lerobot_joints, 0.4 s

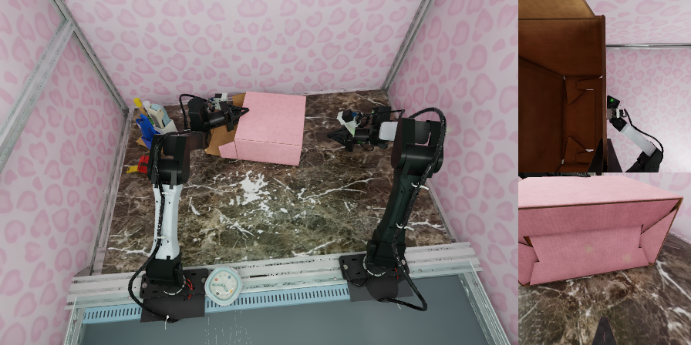R joints -14 126 77 -14 -67 -61, 468 -260 57, 40 85 -34, 91 -42 -1, 0. L joints -10 145 99 46 63 -90, 563 48 125, 29 -96 0, 1 0 100, 2. Camera -164 39 869, 52 -2 -85, -8 -100 -3
{"right_j1.pos": -14.2, "right_j2.pos": 125.7, "right_j3.pos": 76.8, "right_j4.pos": -14.2, "right_j5.pos": -67.4, "right_j6.pos": -61.4, "right_grip.pos": 0, "left_j1.pos": -9.9, "left_j2.pos": 145.4, "left_j3.pos": 98.7, "left_j4.pos": 46.0, "left_j5.pos": 63.1, "left_j6.pos": -89.5, "left_grip.pos": 3}

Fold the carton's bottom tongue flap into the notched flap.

{"right_j1.pos": -14.2, "right_j2.pos": 125.7, "right_j3.pos": 76.8, "right_j4.pos": -14.2, "right_j5.pos": -67.4, "right_j6.pos": -61.4, "right_grip.pos": 0, "left_j1.pos": -9.7, "left_j2.pos": 127.6, "left_j3.pos": 90.5, "left_j4.pos": 30.1, "left_j5.pos": 64.3, "left_j6.pos": -76.3, "left_grip.pos": 0}
